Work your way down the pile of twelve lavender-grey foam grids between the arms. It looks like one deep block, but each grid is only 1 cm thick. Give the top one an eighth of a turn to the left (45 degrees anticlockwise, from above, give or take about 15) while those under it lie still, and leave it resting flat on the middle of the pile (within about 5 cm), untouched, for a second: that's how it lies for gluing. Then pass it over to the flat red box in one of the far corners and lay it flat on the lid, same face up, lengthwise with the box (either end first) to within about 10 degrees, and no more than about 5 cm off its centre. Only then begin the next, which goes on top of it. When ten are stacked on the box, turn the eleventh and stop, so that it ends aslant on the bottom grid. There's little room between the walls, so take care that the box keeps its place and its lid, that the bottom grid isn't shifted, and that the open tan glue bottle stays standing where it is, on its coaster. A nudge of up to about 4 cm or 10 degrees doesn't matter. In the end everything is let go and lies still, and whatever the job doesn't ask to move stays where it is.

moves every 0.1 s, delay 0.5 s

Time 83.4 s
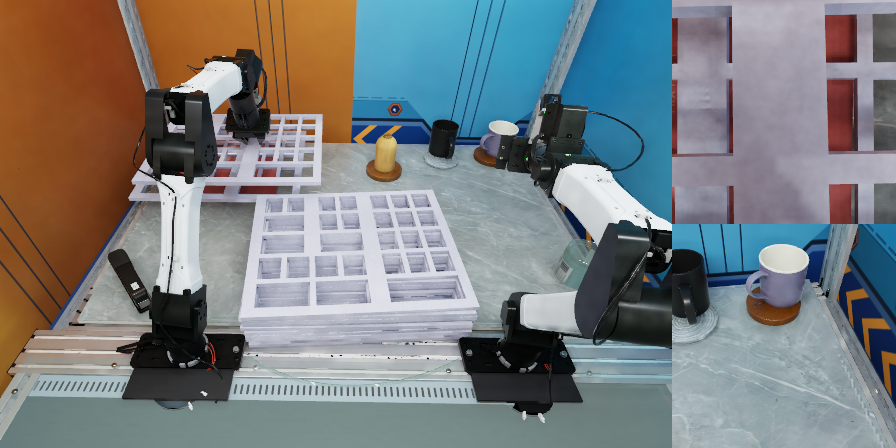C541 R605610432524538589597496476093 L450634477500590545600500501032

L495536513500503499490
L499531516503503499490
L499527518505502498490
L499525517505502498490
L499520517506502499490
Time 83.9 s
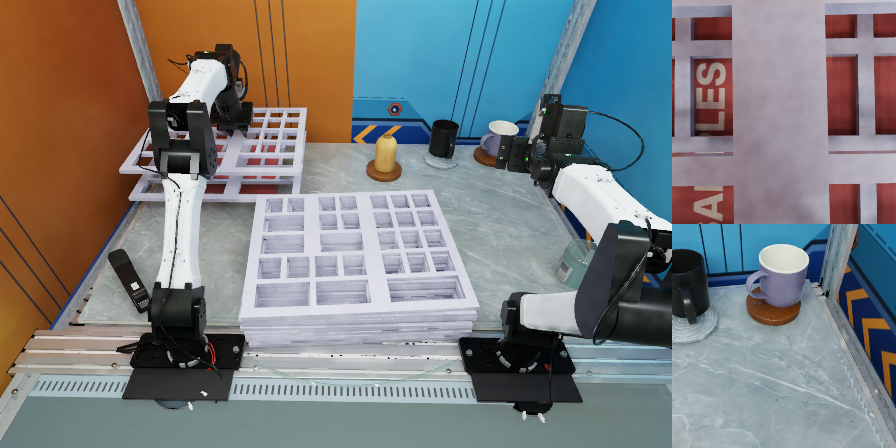C541 R605610432524538589597496476093 L437635489500589545600500500032

L498515517506501499490
L498513516506501499490
L498512515506501499490
L498514514506501499490
L498513514506501499490
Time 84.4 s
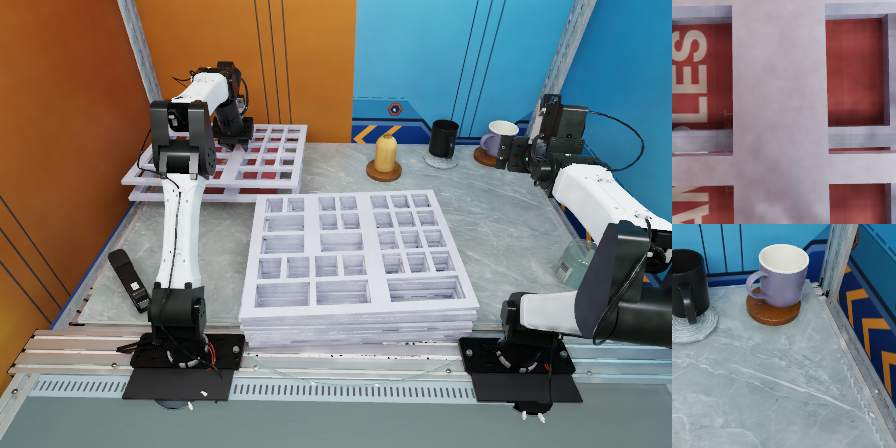C541 R605610432524538589597496476093 L436646488501592540600500498032

L498507514506501499529
L498505511505501499529
L498504510504501499526
L498504510504500499500
L498503510504500499500
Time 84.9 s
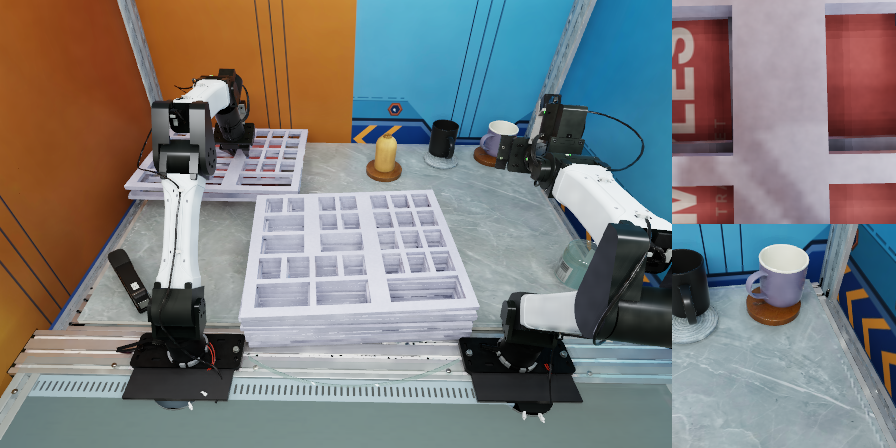C541 R605610432524538589597496476093 L437650489501591541600500498032

L498503510504500499500
L498504509504500499500
L498504507503500499500
L499504505
L501501503
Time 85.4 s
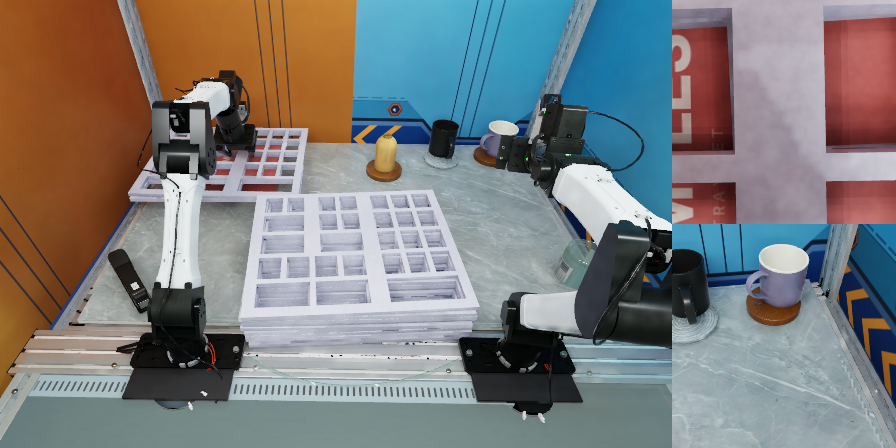C541 R605610432524538589597496476093 L437651490501591542600500497060

L501502502
L501502500
L501503499
L500503499
L501503499
